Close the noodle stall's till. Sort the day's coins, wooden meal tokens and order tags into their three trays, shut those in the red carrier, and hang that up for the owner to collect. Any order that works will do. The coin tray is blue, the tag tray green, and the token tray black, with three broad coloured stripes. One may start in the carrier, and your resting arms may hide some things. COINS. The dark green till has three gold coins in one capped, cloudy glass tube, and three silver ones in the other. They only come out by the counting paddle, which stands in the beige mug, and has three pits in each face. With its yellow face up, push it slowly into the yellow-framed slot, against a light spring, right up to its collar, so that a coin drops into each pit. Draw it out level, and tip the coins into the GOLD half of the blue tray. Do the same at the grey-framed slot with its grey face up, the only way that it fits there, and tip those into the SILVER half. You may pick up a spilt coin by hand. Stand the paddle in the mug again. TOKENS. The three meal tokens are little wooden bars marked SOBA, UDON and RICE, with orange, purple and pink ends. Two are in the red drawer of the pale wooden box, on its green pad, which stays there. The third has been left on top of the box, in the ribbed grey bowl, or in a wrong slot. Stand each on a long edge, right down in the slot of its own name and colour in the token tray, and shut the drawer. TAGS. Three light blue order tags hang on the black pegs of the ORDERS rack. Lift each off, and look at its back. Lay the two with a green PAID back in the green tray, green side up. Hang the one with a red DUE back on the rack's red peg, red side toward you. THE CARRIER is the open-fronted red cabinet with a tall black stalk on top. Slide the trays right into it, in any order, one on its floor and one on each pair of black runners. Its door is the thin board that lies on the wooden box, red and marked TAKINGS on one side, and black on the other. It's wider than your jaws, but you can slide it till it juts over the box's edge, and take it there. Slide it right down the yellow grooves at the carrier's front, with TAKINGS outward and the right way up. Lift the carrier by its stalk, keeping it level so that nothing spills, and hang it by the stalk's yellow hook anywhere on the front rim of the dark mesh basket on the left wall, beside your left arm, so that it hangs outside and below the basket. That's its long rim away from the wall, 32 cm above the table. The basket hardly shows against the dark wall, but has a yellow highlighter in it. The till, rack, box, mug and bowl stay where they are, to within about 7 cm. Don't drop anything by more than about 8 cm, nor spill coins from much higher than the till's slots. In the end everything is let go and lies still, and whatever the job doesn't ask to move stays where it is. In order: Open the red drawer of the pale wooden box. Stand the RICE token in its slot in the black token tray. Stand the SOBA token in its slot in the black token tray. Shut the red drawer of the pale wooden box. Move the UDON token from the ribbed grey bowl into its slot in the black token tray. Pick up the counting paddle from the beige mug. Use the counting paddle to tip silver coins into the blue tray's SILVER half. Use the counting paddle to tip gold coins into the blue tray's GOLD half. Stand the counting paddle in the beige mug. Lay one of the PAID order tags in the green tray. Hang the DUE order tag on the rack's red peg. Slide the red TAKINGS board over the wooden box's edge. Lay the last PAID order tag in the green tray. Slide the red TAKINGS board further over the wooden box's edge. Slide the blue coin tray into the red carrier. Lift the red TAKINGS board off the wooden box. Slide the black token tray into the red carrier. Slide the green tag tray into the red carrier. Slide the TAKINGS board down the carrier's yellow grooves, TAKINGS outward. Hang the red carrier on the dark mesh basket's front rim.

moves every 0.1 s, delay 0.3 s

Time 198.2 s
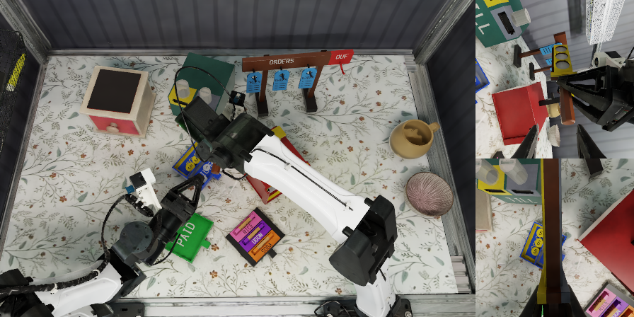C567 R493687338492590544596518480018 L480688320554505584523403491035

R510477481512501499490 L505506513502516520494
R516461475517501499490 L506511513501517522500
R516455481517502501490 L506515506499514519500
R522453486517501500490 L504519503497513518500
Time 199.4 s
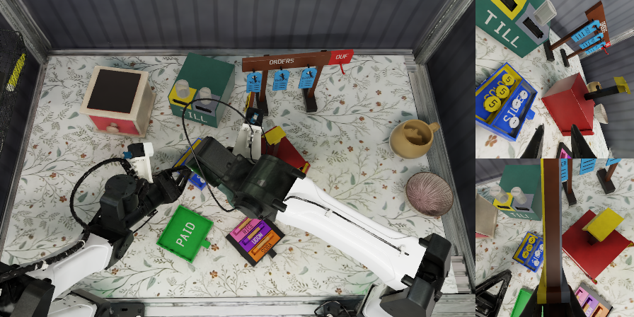C567 R505673327500576565598513486018 L473700331564533569559421483024

R543498495490489489490 L497513507499509516500
R543502495488488488490 L496513509499509517500
R546502494487487487490 L496514510499510518500
R546501492486485487490 L495515509498510519500
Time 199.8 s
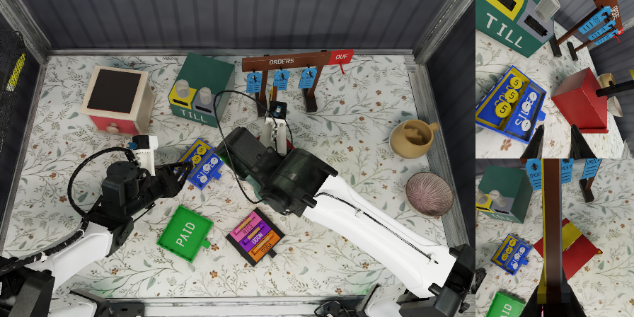C567 R518671329505577564599503488018 L472703334564541565567429479024

R542500492487485489490 L495515508498509518500
R542499493487485489490 L494516508498509519500
R542498493487484489490 L492517509498509520500
R538496493487485490490 L491516510498508519500
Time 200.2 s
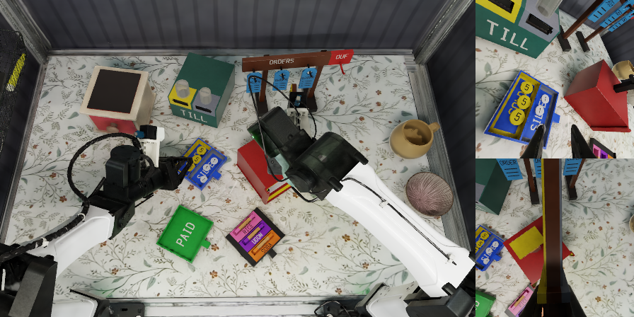C567 R533672331511582555599489495018 L472705338561551560576441473024

R538498494487485490490 L491516510498508520500
R538499495486484490490 L492517509498509521500
R533501496487486491490 L493516507498509519500
R534501497486486490490 L494515505498509519500
